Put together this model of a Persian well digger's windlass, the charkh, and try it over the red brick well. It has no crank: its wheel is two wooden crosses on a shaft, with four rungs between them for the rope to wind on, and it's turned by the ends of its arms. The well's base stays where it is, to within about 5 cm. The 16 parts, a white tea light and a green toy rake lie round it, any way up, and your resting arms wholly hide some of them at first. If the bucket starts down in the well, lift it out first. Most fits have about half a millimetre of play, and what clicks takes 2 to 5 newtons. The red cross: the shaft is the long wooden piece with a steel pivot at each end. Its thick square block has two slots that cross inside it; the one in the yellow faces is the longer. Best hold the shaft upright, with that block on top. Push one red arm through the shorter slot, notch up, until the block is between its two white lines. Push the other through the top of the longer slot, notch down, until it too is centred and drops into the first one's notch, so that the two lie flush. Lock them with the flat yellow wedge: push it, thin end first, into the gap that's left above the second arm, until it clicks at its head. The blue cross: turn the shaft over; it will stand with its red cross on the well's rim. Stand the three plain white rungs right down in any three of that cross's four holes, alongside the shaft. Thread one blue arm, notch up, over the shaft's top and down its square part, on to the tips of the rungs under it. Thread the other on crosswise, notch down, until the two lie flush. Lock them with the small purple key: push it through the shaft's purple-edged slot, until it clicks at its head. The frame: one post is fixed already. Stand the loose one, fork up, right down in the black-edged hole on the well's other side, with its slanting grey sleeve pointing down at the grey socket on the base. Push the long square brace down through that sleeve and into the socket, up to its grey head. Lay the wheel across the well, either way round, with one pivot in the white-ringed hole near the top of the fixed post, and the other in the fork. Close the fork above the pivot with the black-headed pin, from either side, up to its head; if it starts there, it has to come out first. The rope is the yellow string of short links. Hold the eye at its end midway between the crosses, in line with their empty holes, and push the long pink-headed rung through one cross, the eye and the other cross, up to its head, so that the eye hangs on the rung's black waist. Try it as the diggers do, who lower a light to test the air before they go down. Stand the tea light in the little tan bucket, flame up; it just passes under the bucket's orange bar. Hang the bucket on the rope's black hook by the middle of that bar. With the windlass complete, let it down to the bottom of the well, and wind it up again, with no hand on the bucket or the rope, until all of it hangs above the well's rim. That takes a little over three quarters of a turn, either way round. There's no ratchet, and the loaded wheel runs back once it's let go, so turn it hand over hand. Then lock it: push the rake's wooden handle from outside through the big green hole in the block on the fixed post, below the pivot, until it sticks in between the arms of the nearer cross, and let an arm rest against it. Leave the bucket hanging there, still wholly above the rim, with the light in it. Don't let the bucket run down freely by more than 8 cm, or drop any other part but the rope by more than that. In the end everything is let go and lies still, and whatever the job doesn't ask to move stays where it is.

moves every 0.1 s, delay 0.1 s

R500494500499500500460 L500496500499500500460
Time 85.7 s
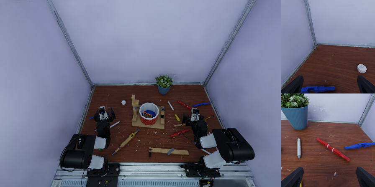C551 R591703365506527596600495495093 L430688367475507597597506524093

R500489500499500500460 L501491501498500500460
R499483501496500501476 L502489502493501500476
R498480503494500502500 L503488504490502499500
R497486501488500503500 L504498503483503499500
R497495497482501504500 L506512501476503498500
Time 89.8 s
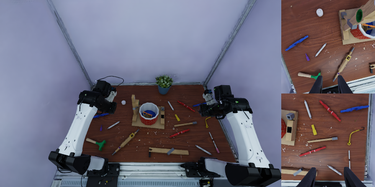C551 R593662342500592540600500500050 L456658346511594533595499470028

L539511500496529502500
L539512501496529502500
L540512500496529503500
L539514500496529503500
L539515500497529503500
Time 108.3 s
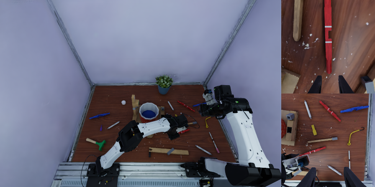C551 R593662342500592540600500500050 L553716327523597507532500405031

hold
hold
hold
L502507501501500499500
L504513502
L504517502
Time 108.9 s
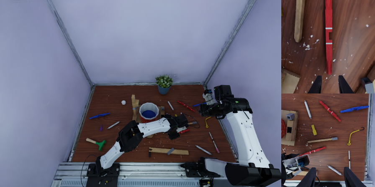C551 R593662342500592540600500500050 L554716327524597508533500405031

L501521501
L498523500
L497521499
L496516499
L496515499
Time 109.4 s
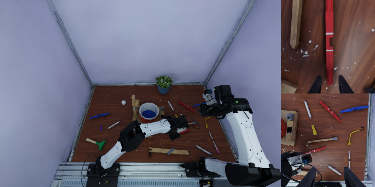C551 R593662342500592540600500500050 L556721328525596509533500405031

L496515498
L495517498
L495517498499500503500
L495515498499500503500
L495512498499500503500
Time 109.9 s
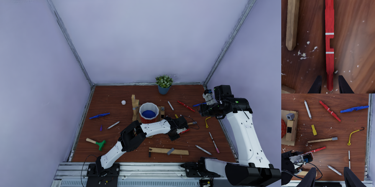C551 R593662342500592540600500500050 L556723328526596509533501405031

L495509498
L495508498
L495508498
L495507498
L495507498
L497506498
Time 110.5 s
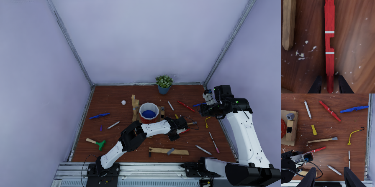C551 R593662342500592540600500500050 L555725328525597509533501405031

L498504499
L499502499
L498502499
L499502499
L499502499
L499502499
L499502499
L499502500
L499502499
L499502499
L499502500
L499502499500500501469
L499502499500500501469
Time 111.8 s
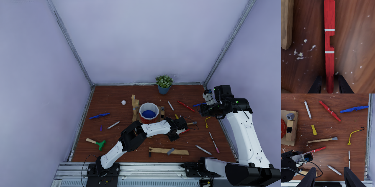C551 R593662342500592540600500500050 L555725328524597509533501405021

L498502500500500501489
L498502499499500501491
L498502499499500500491
L498502499499500500491
L497492499
L497481498499500501491
L498474498
L501465500500500499491
L503468501
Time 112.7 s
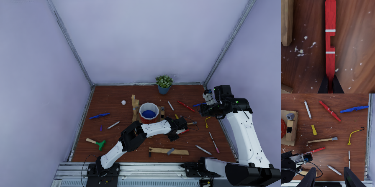C551 R593662342500592540600500500050 L553724327521597509533501405010

L506472503501500496491
L508474503502500495491
L510474504502500494491
L511474505502500493491
L512474505503500493491
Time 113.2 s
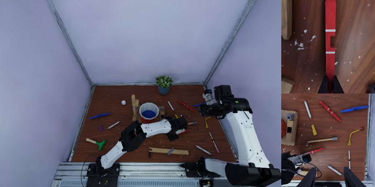C551 R593662342500592540600500500050 L552723327518598507533501405010

L511477505502500493491
L508481503502500494491
L505484502502500496491
L504486502502500496491
L503489502501500497491
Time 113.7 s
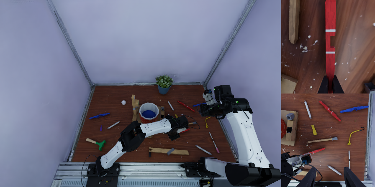C551 R593662342500592540600500500050 L554719327521597508533501405010

L503494502
L502499501
hold
L500502500
L500502501
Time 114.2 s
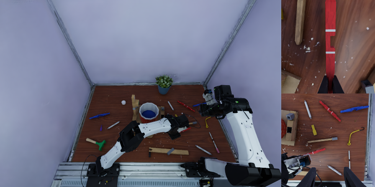C551 R593662342500592540600500500050 L555716328524597509533501405010

L500502500
L500502500
L500502500
L500502500
L500502500
L500502500
L500498499499504501491
L499493498499507501491
L498497497498513502491
L493506495497518504491
L489512497497522505491
L487516500498525505491
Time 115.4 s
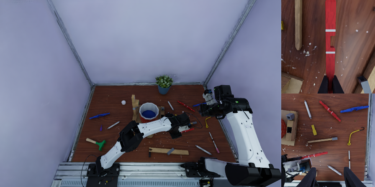C551 R593662342500592540600500500050 L557713327527596506521500402010

L486517504498526504491
L485517505498527504491
L484517507498527504491
L483517508498527504491
L484518510498526503491
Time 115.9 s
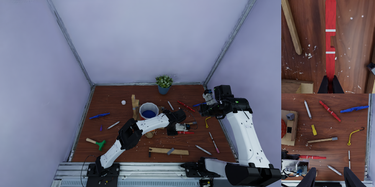C551 R593662342500592540600500500050 L554713330528596499492501400010

L484519511498525502491
L486525507497519502491
L488528503497513503491
L491527498496508503491
L492529495496505503491
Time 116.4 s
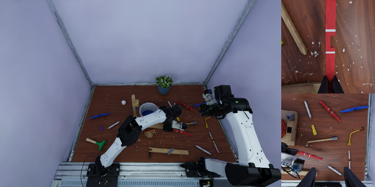C551 R593662342500592540600500500050 L551715336528596495471503404010

L492530494495503504491
L491530495495502504491
L492529495496502504491
L490529495496501505491
L490530494495501505491
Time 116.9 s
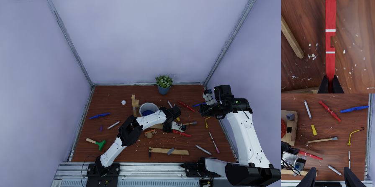C551 R593662342500592540600500500050 L551718336528596494468503405010

L490528494495501505491
L490526495495501505491
L490523495495501505491
L490521495496501505491
L490520495496501504491
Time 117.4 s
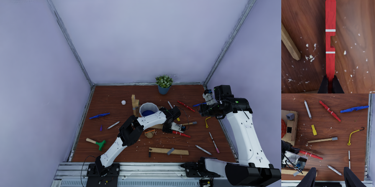C551 R593662342500592540600500500050 L551721335528596493468502405010

L490519495496501504491
L491518495496500504491
L494512497497500503491
L497505498
L498502498
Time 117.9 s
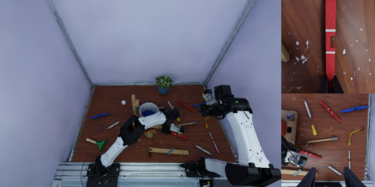C551 R593662342500592540600500500050 L549725335525596490468499405010

L498502498
L498502498
L498502498
L498502498
L498502498
L498502498
L498502498
L498502498
L498501498
L498502499499500501514
L498501499499500501514
L499501499500500501512
L500502504
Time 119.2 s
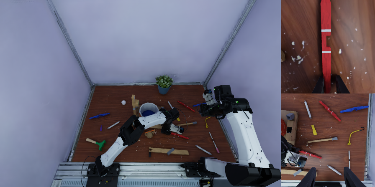C551 R593662342500592540600500500050 L548725333525596487467496406022

L500502504
L500502504
L500502504
L500502504
L500502504
L500502504
L500502504
L500502504
L500502504
L500502504
L501501504
L501501504
L501502504
L501501504
L501501504
L498492503
L495483503501500500500
L492473504
L490464505
L479452506502495498521
L471440506503490496521
L466435504505486492511
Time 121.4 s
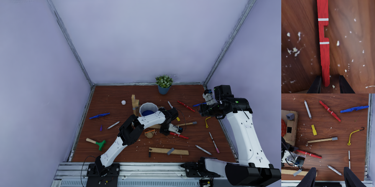C551 R593662342500592540600500500050 L543724333520597487469494405038

L468435503506483488500
L472444503507483487500
L474453504507482486500
L475458505507482486500
L474460504507482486500
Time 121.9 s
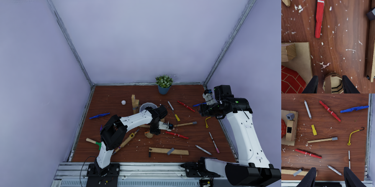C551 R593662342500592540600500500050 L524711331524597495487498401043

L474460504507482485500
L474461503508482485500
L473463502507482485500
L473465501507483486500
L472468500507483486500
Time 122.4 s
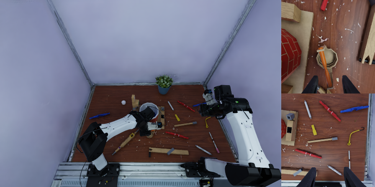C551 R593662342500592540600500500050 L508706328530595504509502400043

L471470499507483486500
L470474497506483487500
L470476496506484487500
L470478496506484488500
L470482494506484489500
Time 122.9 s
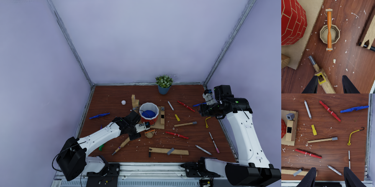C551 R593662342500592540600500500050 L491703324535593514530503405043

L470485492506484489500
L469488490506484490500
L469492489505484491500
L470496488504484491500
L470499486503484492500
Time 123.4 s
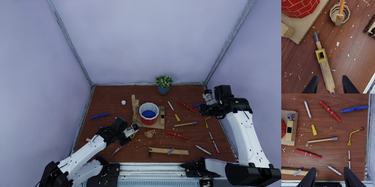C551 R593662342500592540600500500050 L476704319536590525550504413043

L475504487502485493500
L481505489502487493500
L487505492501489494500
L491502496502490494500
L495498499503493494500
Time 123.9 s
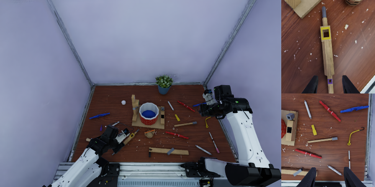C551 R593662342500592540600500500050 L465711312534589531565502424043

L498497502504495494500
L501496504504496495500
L504496504504497495500
L506495506505498494500
L506494508506498494500
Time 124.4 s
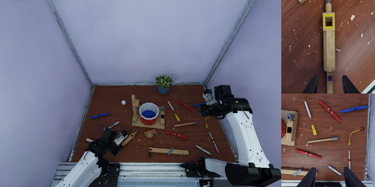C551 R593662342500592540600500500050 L462715310531590530569500428043

L507493510507498494500
L507490511508499494500
L508487512508499494500
L508485512508499494500
L508484512508499494500
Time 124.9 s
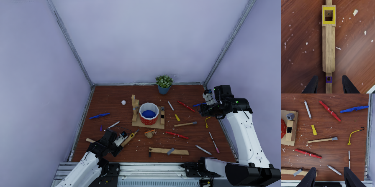C551 R593662342500592540600500500050 L461718309531590530570499429043

L508485511508499494500
L507485511507500494500
L507487509506500495500
L506490506504500497500
L505492504503501497500
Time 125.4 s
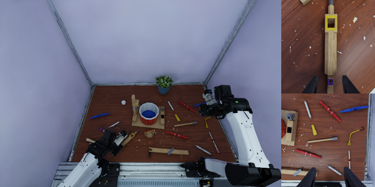C551 R593662342500592540600500500050 L462716311533588534571500430043

L503493504502500498500
L502494503
L502496502
hold
hold
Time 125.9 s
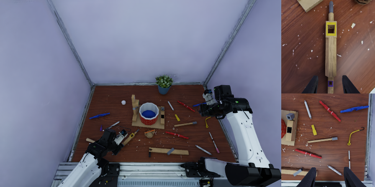C551 R593662342500592540600500500050 L463714312535586536571501430043

hold
L503508504501501500500
L506514507502501500500
L506516507
L504520504
L502518503
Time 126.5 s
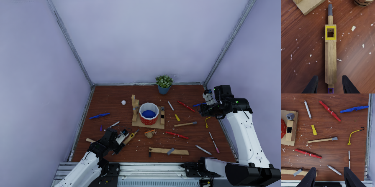C551 R593662342500592540600500500050 L465716314537585537570501429043

L501518502
L499515500
L497514499500500502500
L496514498499500503500
L496517496497500503500
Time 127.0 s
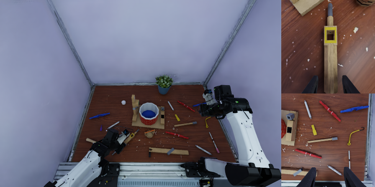C551 R593662342500592540600500500050 L467719316538585538570501429043

L495518494497500504500
L495517494497500503500
L496513495498500503500
L496511495499500503500
L496510495
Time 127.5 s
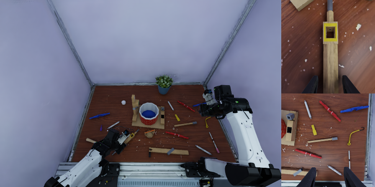C551 R593662342500592540600500500050 L467722315537586536570500428043

L495509495
L494509495
L494509495
L495508496
L497505498
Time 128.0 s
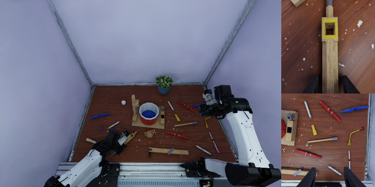C551 R593662342500592540600500500050 L466724314535587535570501428043

hold
hold
hold
hold
L500500499500501500460
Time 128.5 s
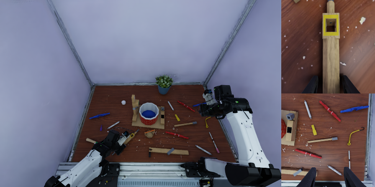C551 R593662342500592540600500500050 L465725314534587535570501429043

L500500499500501500460
L500500499500501500478
L500501499499500500478
L500500499499500500478
L499492498
L498484497499500501490
L499476498
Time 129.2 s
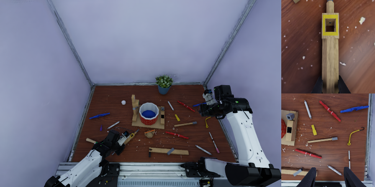C551 R593662342500592540600500500050 L465725314534587535570501429024

L501469503500500500490
L503474506
L502483504
L501491502
L502491503
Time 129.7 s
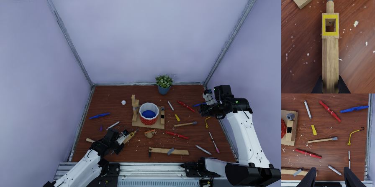C551 R593662342500592540600500500050 L465719313533588533570501428024

L503490505
L503489506503500498490
L503490506503499498490
L503492504
L502496502
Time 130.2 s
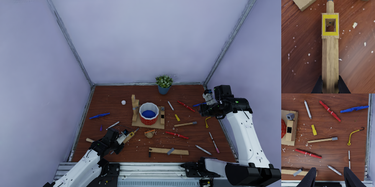C551 R593662342500592540600500500050 L465717314534588535570501428024

hold
hold
hold
hold
R498493506501497501481 L501489504502500499490
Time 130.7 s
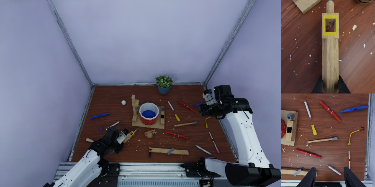C551 R593662342500592540600500500050 L465716314534587535570501429024

R497486512502495502481 L502478508503500498490
R494491520504490504490 L503466514506500495490
R492501523504486505500 L504462517507500493490
R490509524504484506500 L504464517507501492490
R490516526505483505500 L505465516507502491490
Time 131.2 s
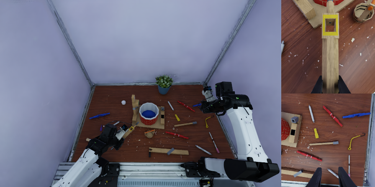C551 R593660347495591542600502507031 L466705320538582542572503431024

R490520526505482505500 L505464517508503491490
R490522526506482505500 L506462519510503490490
R491514521506485504500 L506472514508504492490
R492516520506485504500 L506471515509504491490
R492519520507484504500 L506468519510504491490
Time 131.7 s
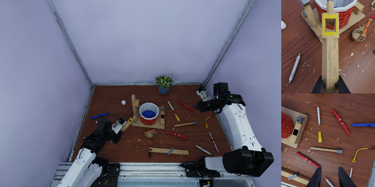C551 R591668355483589542597507524031 L467692326545573551573502432024

R493526520506483505500 L506459525513504489490
R493520517505486504500 L507465521512504491490
R494520517507485504500 L506464522513505490490
R495522517508484505500 L505462522514505490490
R497529517507482505500 L503456527516505489490
